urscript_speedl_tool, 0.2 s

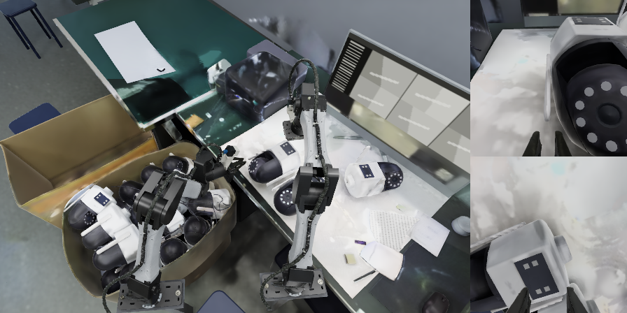R 204 797 609, -4 97 26, 99 0 14, 33. L 16 903 573, 84 22 49, 51 -2 -86, 14. Camera 981, -1 83 55, 100 1 0

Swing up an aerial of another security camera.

speedl(in_tool([0.000, -0.007, 0.007, 0.00, -0.01, -0.02]), a=5) # right
rq_move(162) # right
speedl(in_tool([0.000, 0.000, 0.000, 0.00, 0.00, 0.00]), a=5) # left
rq_move(214) # left
